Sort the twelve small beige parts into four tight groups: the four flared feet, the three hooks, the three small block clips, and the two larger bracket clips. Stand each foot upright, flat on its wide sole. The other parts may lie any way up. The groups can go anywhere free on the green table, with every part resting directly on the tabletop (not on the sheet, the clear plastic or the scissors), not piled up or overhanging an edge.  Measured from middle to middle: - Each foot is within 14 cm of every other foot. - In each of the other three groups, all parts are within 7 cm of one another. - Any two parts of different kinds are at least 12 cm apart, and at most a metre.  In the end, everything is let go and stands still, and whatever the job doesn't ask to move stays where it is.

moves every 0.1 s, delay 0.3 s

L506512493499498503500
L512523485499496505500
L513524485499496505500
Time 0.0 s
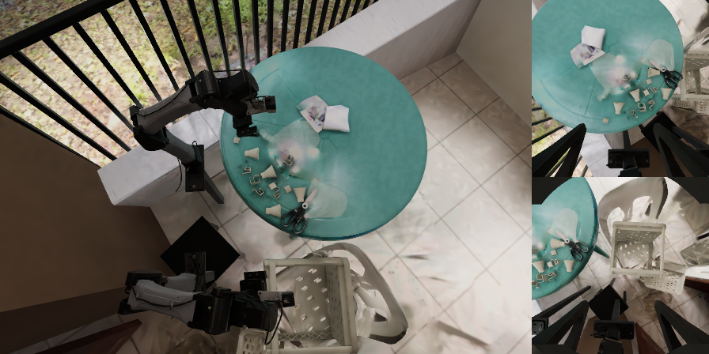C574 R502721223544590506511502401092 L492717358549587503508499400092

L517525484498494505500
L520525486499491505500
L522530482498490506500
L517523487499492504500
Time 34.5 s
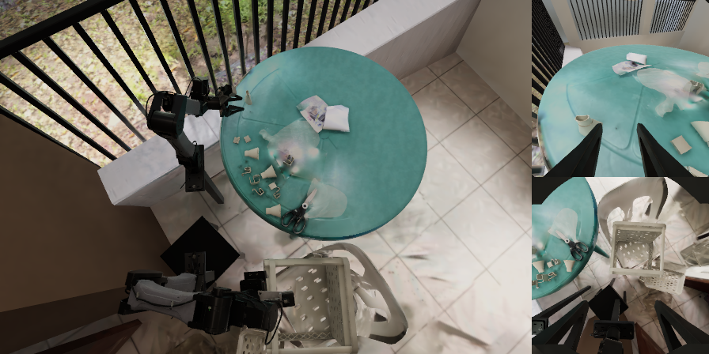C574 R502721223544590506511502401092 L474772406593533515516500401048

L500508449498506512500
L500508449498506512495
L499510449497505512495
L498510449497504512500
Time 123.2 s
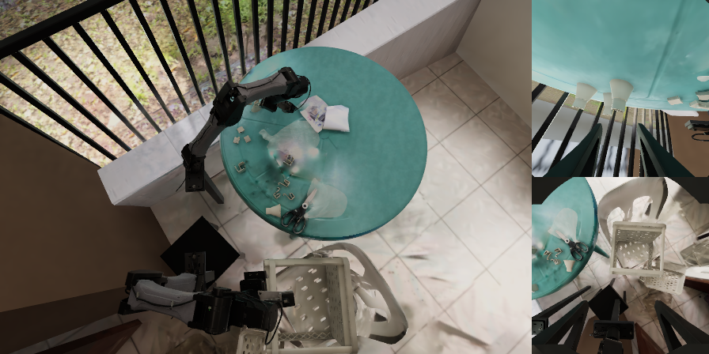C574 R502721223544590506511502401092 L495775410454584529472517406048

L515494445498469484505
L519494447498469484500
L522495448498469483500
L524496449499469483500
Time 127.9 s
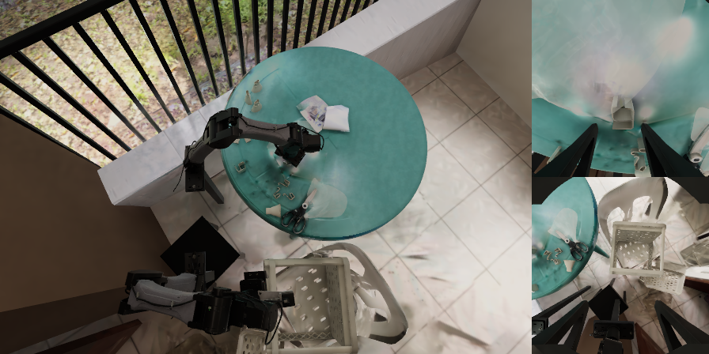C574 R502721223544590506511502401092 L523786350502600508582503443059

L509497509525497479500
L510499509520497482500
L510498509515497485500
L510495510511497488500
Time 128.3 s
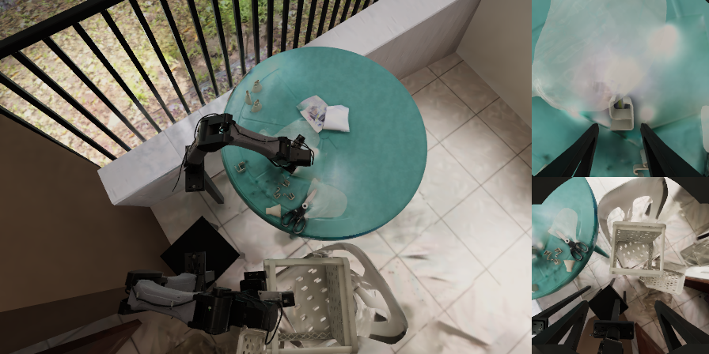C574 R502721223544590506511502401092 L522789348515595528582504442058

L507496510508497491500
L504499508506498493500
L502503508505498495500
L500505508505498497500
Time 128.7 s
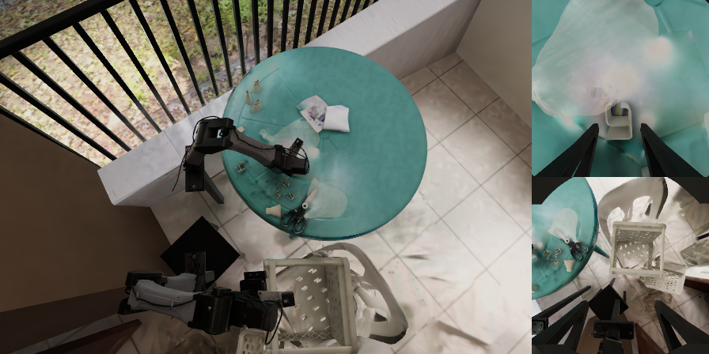C574 R502721223544590506511502401092 L524791348524589539582502443058

L500506508505499498500
L499506508505499499500
L497507508505499499500
L495507508505499500500
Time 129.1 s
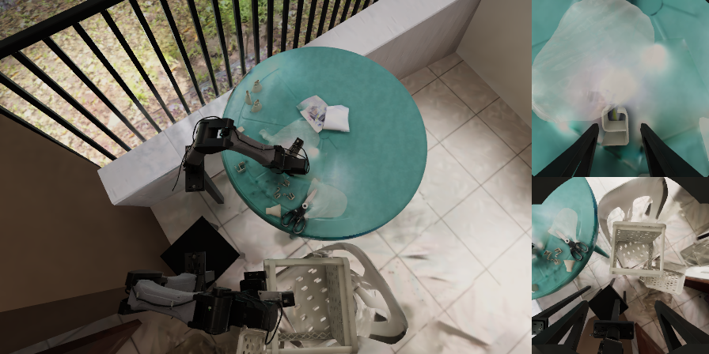C574 R502721223544590506511502401092 L525791349528587540583500444058

L494507508505499501500
L495506508505499501500
L495506508505499501500
L496505507504499501500
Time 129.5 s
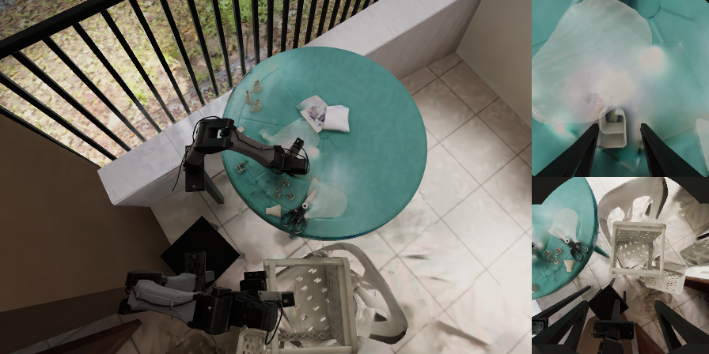C574 R502721223544590506511502401092 L526791349529587540583498444058

L497504504
L499503502
L499503501
L499502500
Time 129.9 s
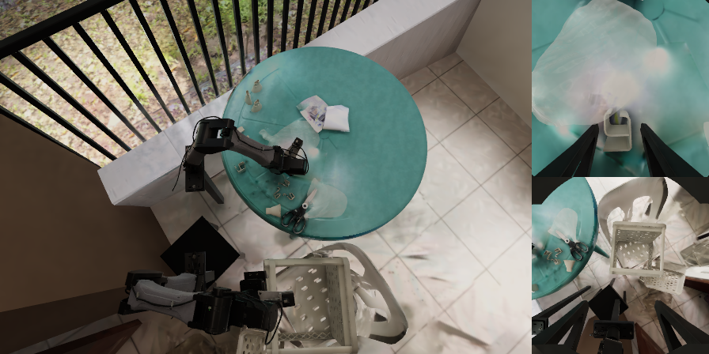C574 R502721223544590506511502401092 L525792350529586543583500444058

hold
hold
hold
L499500500499500500460
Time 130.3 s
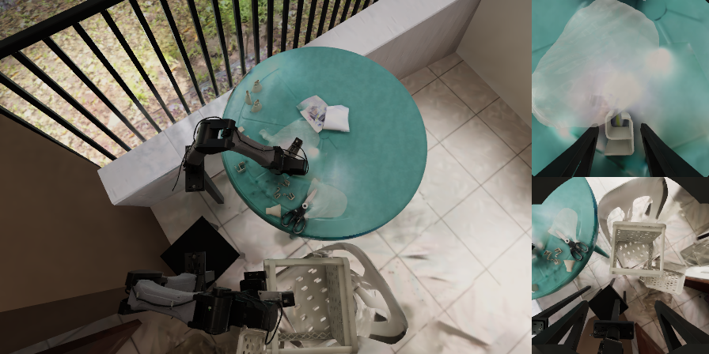C574 R502721223544590506511502401092 L525793351528585544583501445058

L499500500499500500460
L499500500499500500463
L499500499499500500470
L500500499499500500470
L500500499499500500470
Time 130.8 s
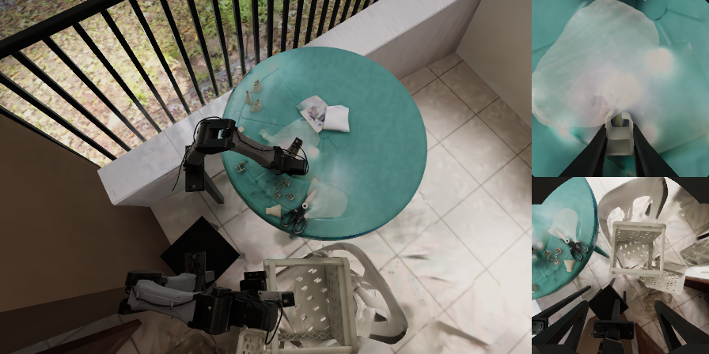C574 R502721223544590506511502401092 L525793351528585544583501445031

L498499496
L497499493
L495497488
L493496483
L487485479499499500490
L482475479499498500490
L469463479499493501490
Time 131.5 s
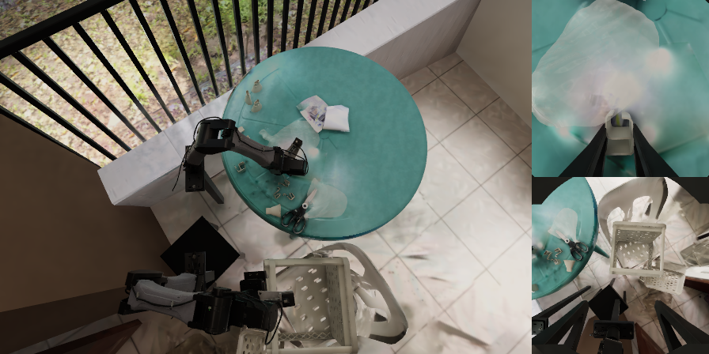C574 R502721223544590506511502401092 L525793350529585545583501445031

L460452481499489500490
L453458484500487499490
L449467489501487500490
L448479494502487501490
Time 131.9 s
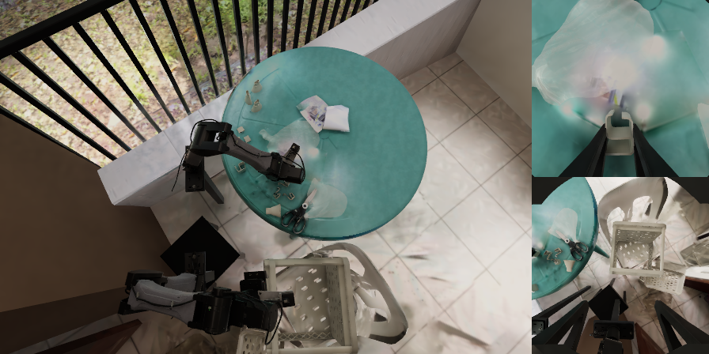C574 R502721223544590506511502401092 L520789343527586544584501446031

L447486497503487502490
L448488497503487501490
L450489498503487500490
L451494498502487499490
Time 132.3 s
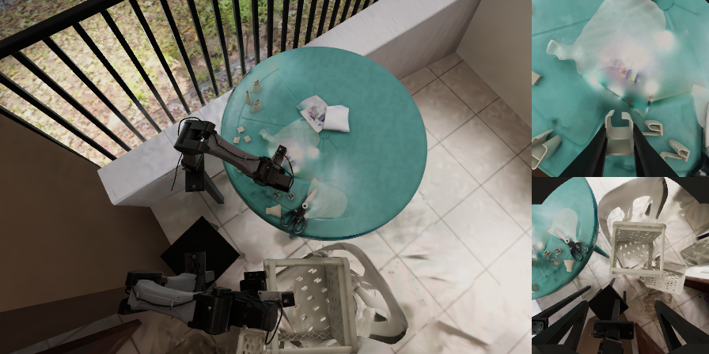C574 R502721223544590506511502401092 L507782337524586545589500454031

L453499499502487499490
L456501499503488499490
L469498501502491499490
L480501502502492499490
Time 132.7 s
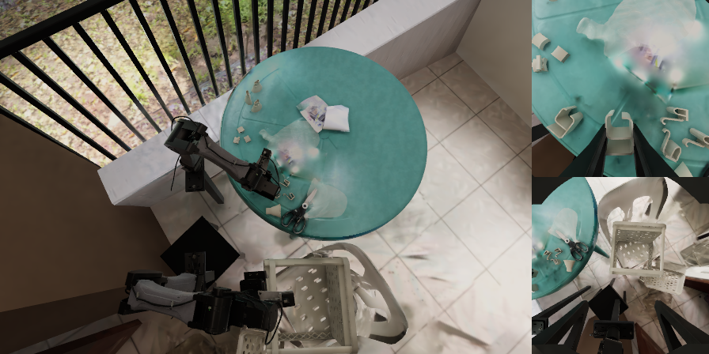C574 R502721223544590506511502401092 L493782334518586547593501463031

L487504504501494499490
L489508503501496500490
L491509501
L495509499500498499490
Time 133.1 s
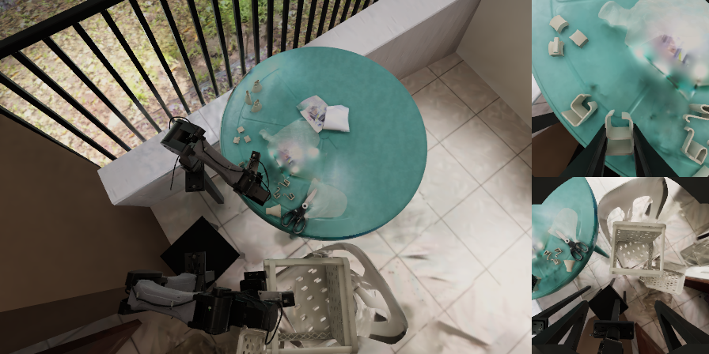C574 R502721223544590506511502401092 L485786333515585550596500471031

L496507498
L497507499
L497507499
L496508499
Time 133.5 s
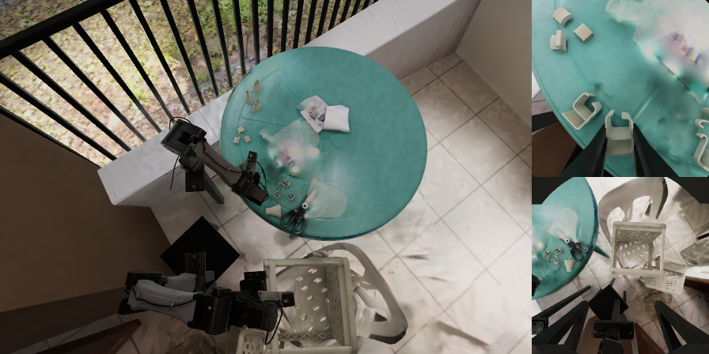C574 R502721223544590506511502401092 L483789334514585550596500473031

L496508500
L496506499
L497503499
L497501499
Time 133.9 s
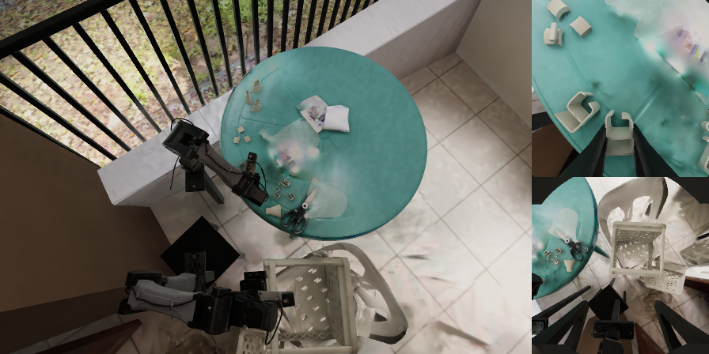C574 R502721223544590506511502401092 L483791333515585550597499474031

L496500500
L496500500
L496500500
L496500500
L496500500
L496500501
L497500501
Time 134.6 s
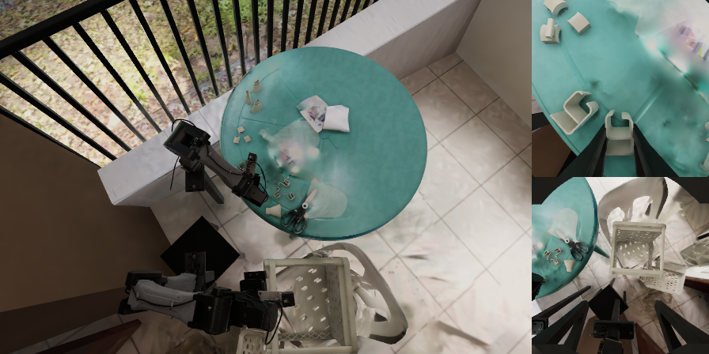C574 R502721223544590506511502401092 L483792333515585550597498474031

L497500501
L497500501
L497500501
L497500501
L497500501
L497500501
L498500501
hold
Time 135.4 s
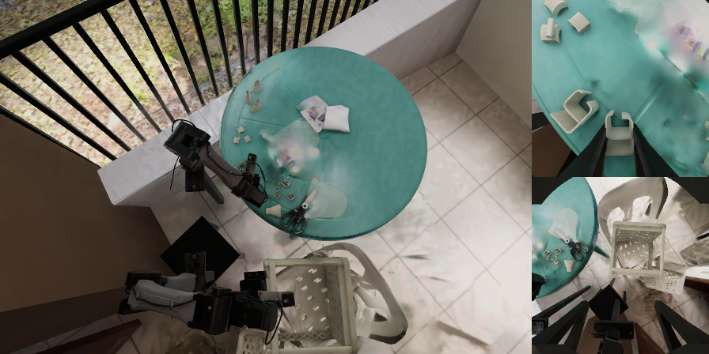C574 R502721223544590506511502401092 L483792333515585550596498474031

hold
hold
hold
hold
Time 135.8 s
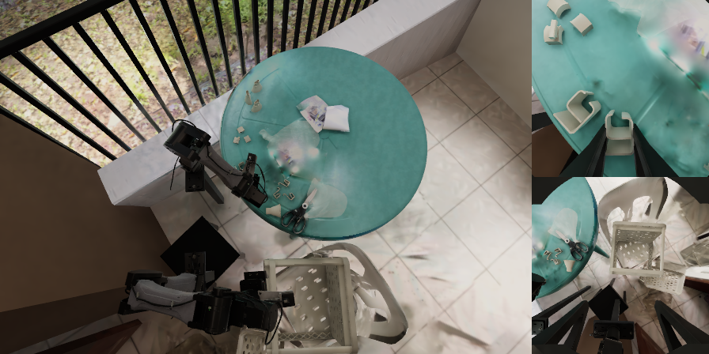C574 R502721223544590506511502401092 L482792333514585551597500474031

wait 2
L501500499500500500520
L501500499500500500520
L502500499500500500517
L503498500
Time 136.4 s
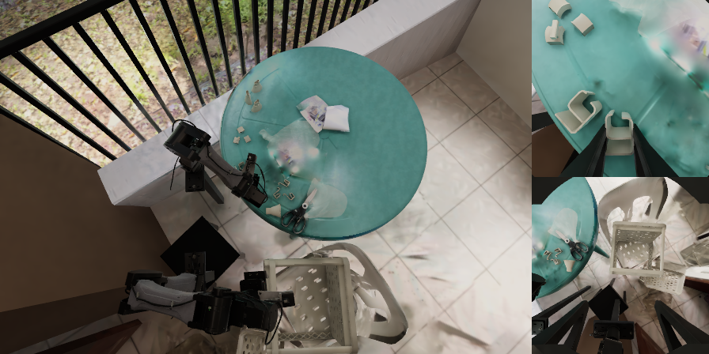C574 R502721223544590506511502401092 L482792333513585551597501474032

L504497500
L504497500
L504480500501501498500
L504464500501502497500
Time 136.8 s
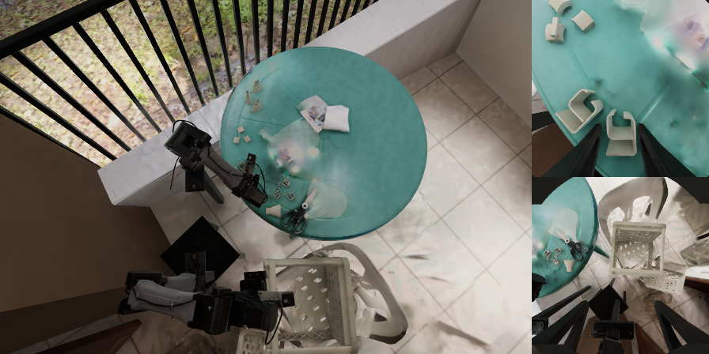C574 R502721223544590506511502401092 L481793333512585551597502474050

L505457496502510495500
L505457494504517493500
L506466490507524493500
L509473486508526492500
L513480483509527492500
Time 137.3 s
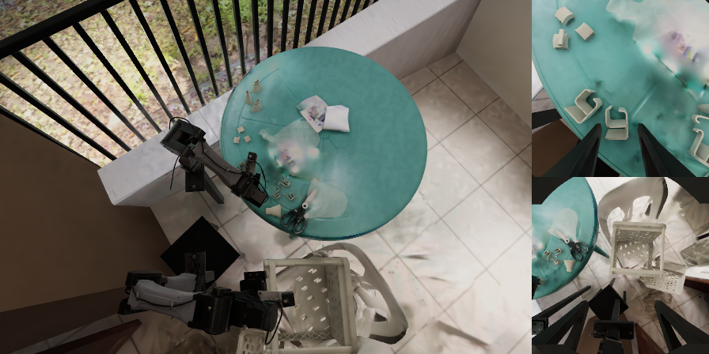C574 R502721223544590506511502401092 L483786332516585550596499471050

L515484480508527490500
L518489478508527489500
L520491476506527488500
L522492473505527487500
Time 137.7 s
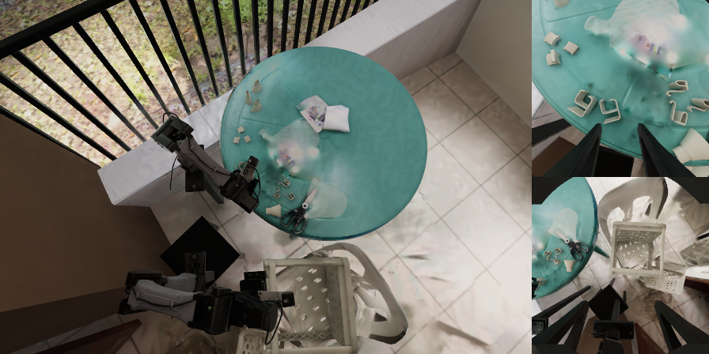C574 R502721223544590506511502401092 L484779326531582548586497449050

L523491471504527486500
L524491469504528485500
L525490468503528484500
L525489466503528484500
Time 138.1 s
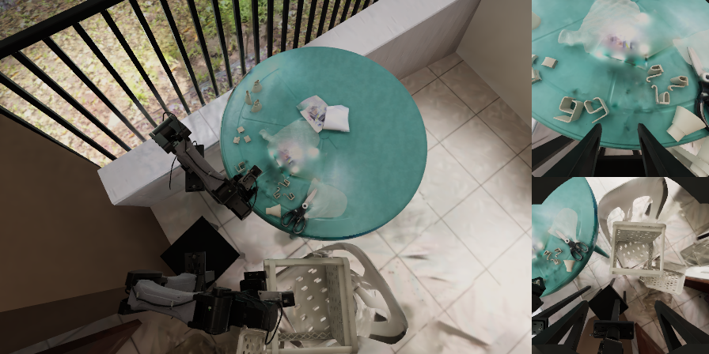C574 R502721223544590506511502401092 L487779320547577544569499428050

L525487465502527484500
L525487463502528483500
L525486463501528483500
L524486463500527483500
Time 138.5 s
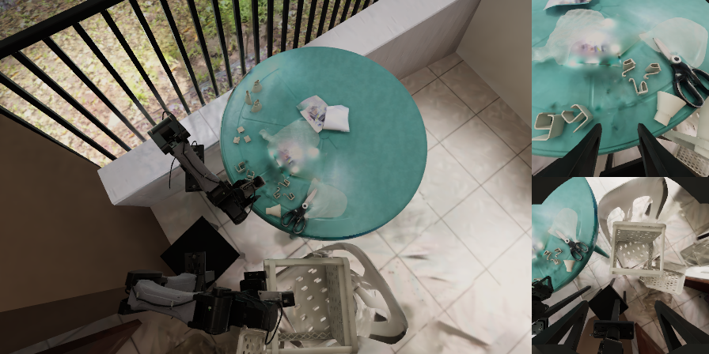C574 R502721223544590506511502401092 L490780312561572533547500412050

L524484464499524484500
L521484466497521485500
L517488471496517487500
L513494476496513490500
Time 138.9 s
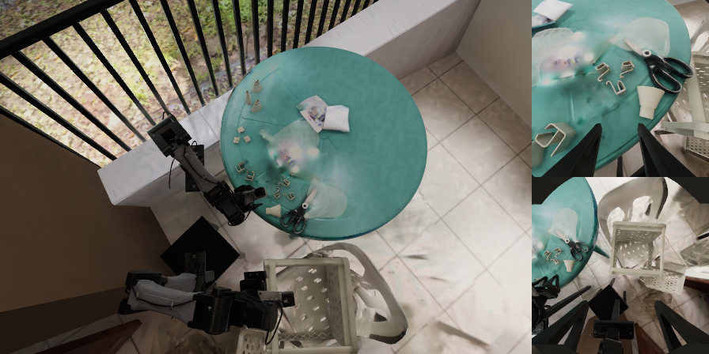C574 R502721223544590506511502401092 L494782306572566520524504403050

L510497480496511491500
L509499482496509492500
L508499484495509492500
L508498484495508492500
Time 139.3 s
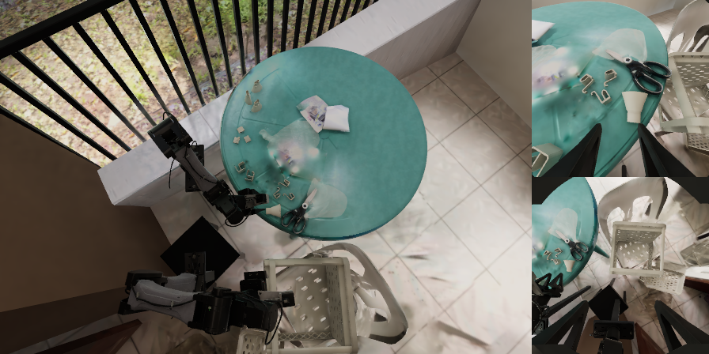C574 R502721223544590506511502401092 L497782301578561510510505401050

L508496485494507493500
L508493486494505493500
L507491488494504494500
L506491490494503494500
